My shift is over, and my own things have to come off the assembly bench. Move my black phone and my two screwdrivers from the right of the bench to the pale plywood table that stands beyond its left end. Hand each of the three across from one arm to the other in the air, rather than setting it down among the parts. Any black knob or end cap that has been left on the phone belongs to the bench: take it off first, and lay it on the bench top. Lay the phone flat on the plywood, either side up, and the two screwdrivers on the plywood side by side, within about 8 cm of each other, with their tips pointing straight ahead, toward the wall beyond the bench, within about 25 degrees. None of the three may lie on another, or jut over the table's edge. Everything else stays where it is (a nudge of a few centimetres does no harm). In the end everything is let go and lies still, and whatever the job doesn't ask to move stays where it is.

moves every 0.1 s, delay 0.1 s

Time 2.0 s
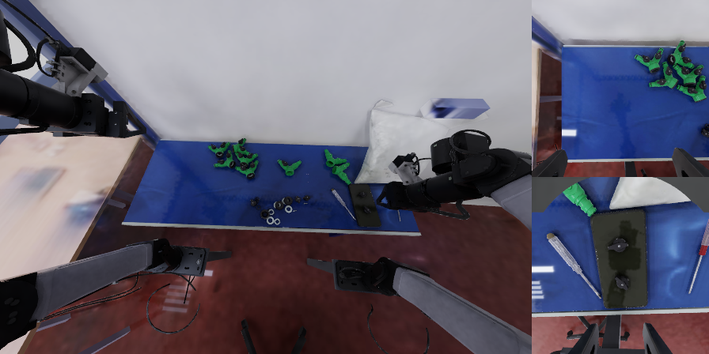C564 R594619285498599511599503490042 L419569314502589546600499497092

R500517498497498498500
R501515499497498498500
R500513498497498499500
R500512498497498499500
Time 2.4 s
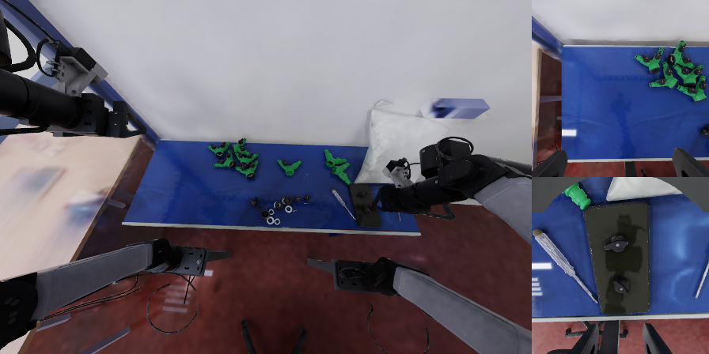C564 R594624285499600509600502491042 L419569314502589546600499497092

R499511497497498499500
R499511497497498499500
R499511497496498499500
R500508497497498499500
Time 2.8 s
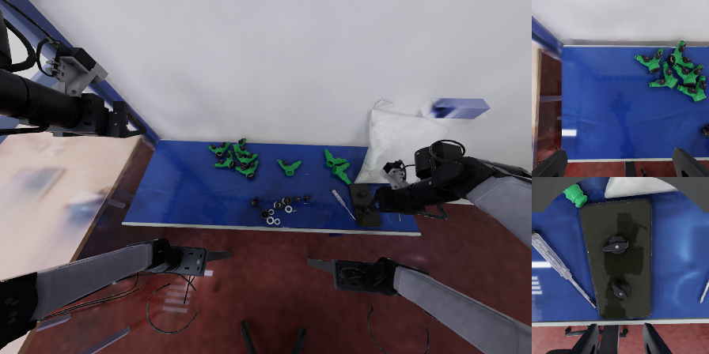C564 R594626285499600508600502491042 L419569314502589546600499497092

R500505497497498499500
R499503496498498499500
R499502496498498499500
R499503496498498499500
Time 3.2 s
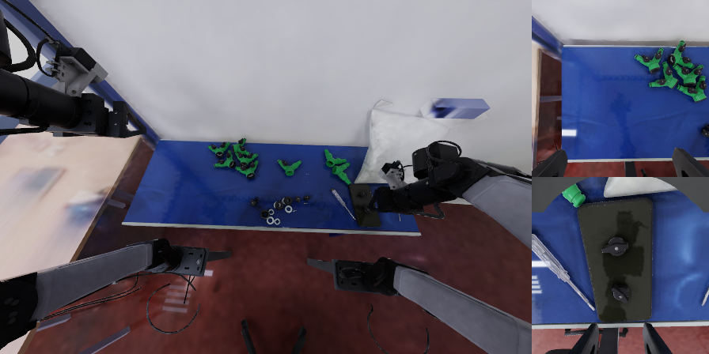C564 R594628285499600507600502491042 L419569314502589546600499497092

R499502496498498499500
R499502496
R500501497
R500501497
R500500498
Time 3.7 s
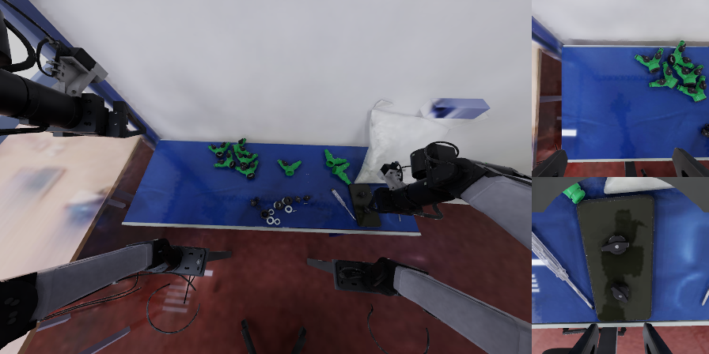C564 R594628285499600506600501492042 L419569314502589546600499497092

hold
hold
hold
R499511501
R499519502
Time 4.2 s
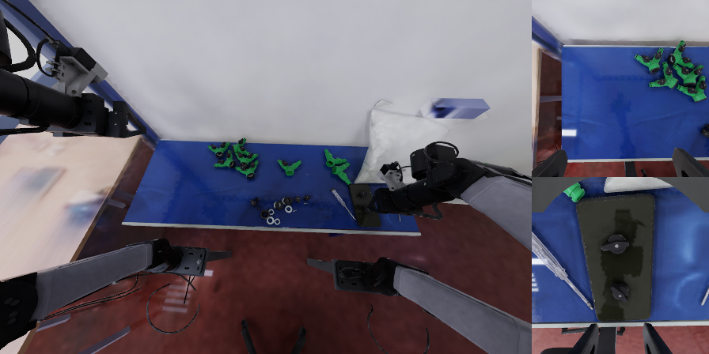C564 R594628284500600506600501493042 L419569314502589546600499497092

R499521502
R501519506
R502515509503501499500
R502514508
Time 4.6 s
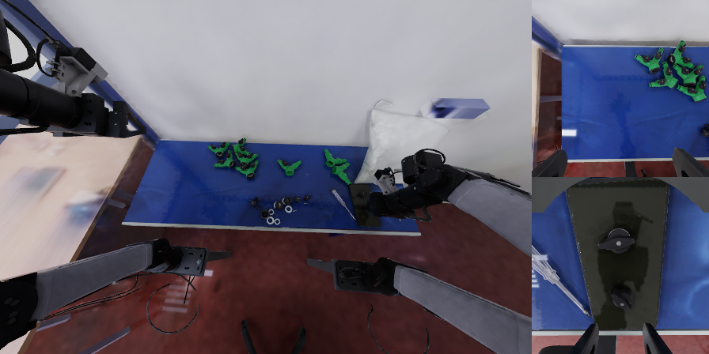C564 R593635283499600503600501493042 L419569314502589546600499497092

R501509507
R501508507
R501508506
R501510504
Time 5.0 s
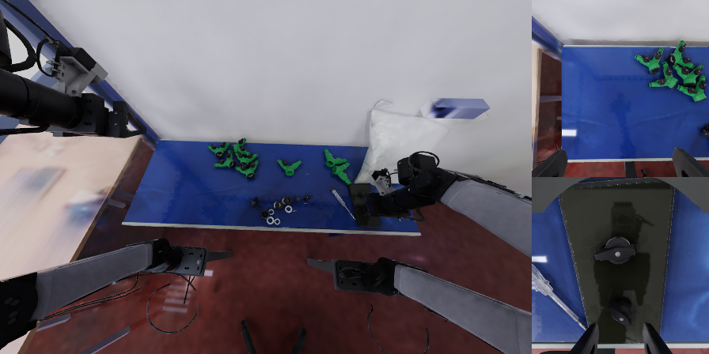C564 R593638284499600504600501494042 L419569314502589546600499497092

R501508503
R501507504
R501507504
R501506504
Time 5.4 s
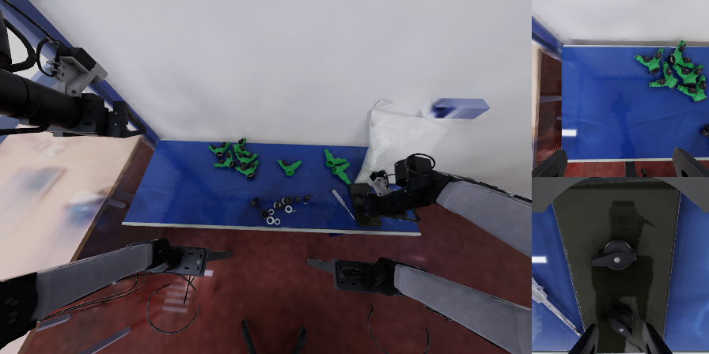C564 R593640284499600504600501494042 L419569314502589546600499497092

R501504503
R501502503
R500501502
R500501502
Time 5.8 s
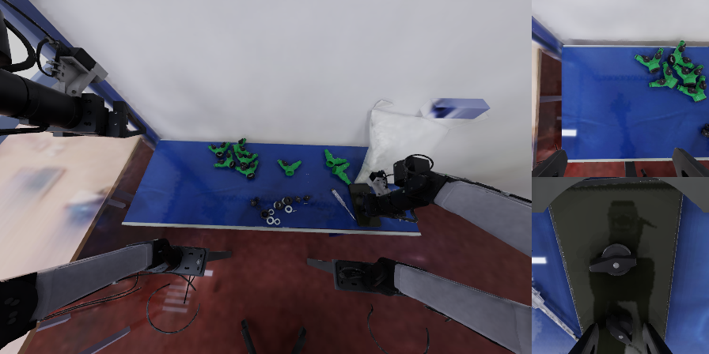C564 R593641285500600505600501494042 L419569314502589546600499497092

hold
hold
hold
hold
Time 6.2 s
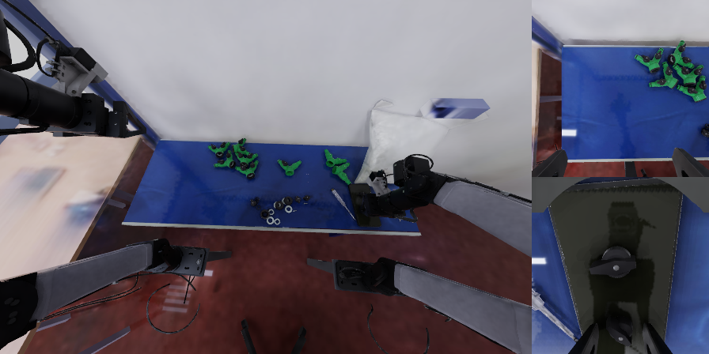C564 R594642285500600505600501494042 L419569314502589546600499497092

hold
hold
R500500500500501500460
R500500500500501500460
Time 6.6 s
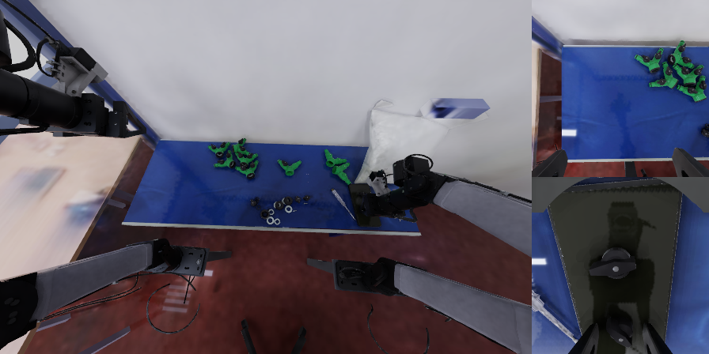C564 R594642285500600505600501493031 L419569314502589546600499497092

R500500499500500500481
R500500499500500500481
R500500500500500500481
R506483502
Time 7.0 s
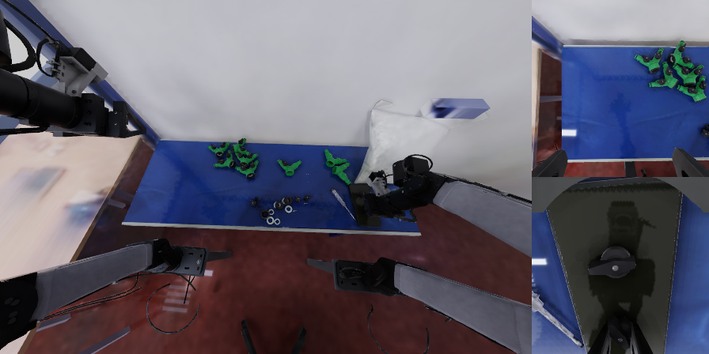C564 R593642285500600505600501493019 L419569314502589546600499497092

R512467504
R526463511
R537466515
R536477510
R532496505497495501490
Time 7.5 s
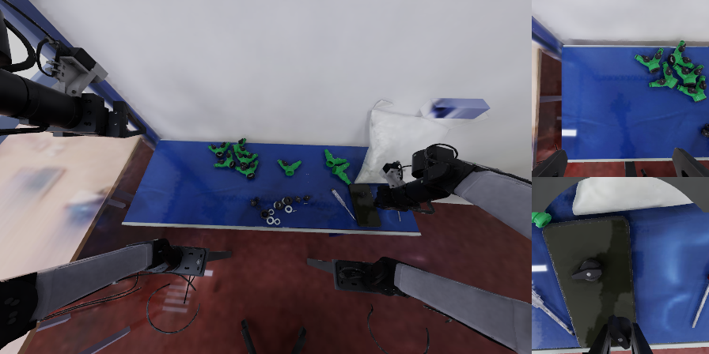C564 R600634289501600508599500489019 L419569314502589546600499497092

R528506505497494502490
R527509507499495502490
R523504511502495500490
R518503514504496499490
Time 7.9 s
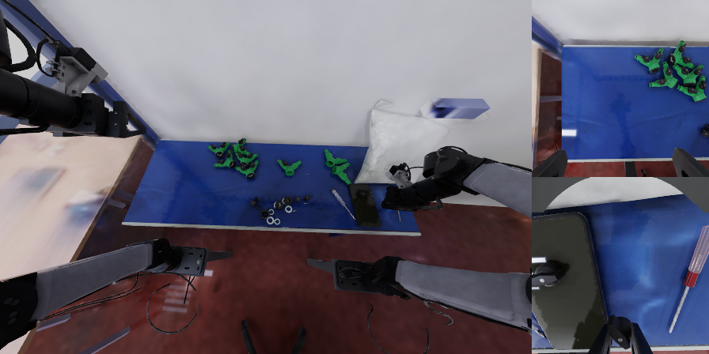C564 R609637288499600501599502490019 L419569314502589546600499497092

R515504514505496498490
R513506512505497499490
R512506510504498499490
R510506508503498500490
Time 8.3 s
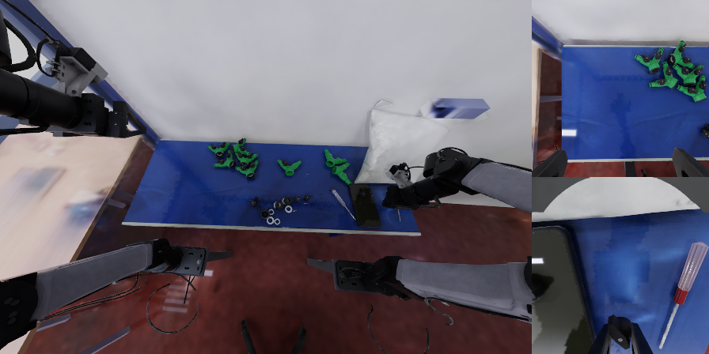C564 R612640290500600503600501491019 L419569314502589546600499497092

R507506505502498500490
R506507503
R505507502
R504509501
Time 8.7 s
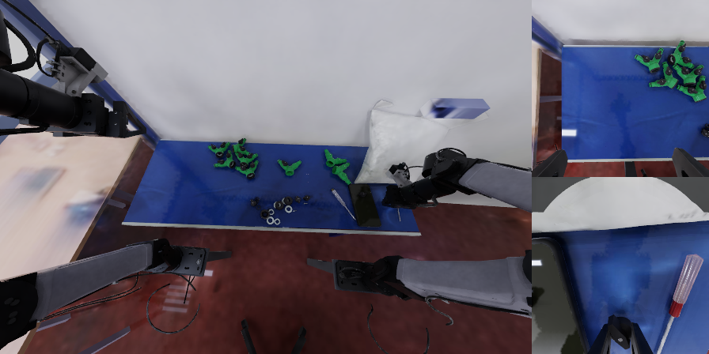C564 R614642292500600504600500492019 L419569314502589546600499497092

R503506500
R503503500
R503501500
R503501499
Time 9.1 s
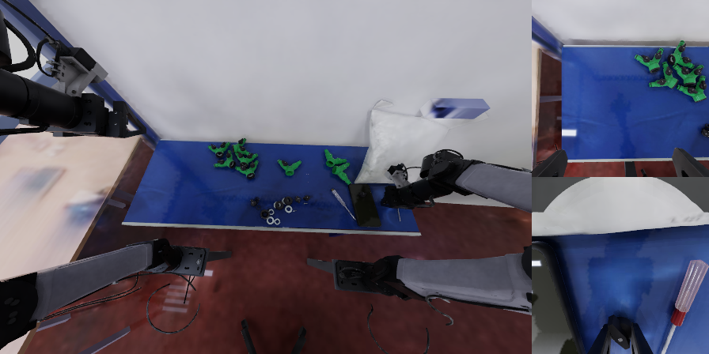C564 R614644292501600504600500492019 L419569314502589546600499497092

R502501499
R501501499
hold
hold
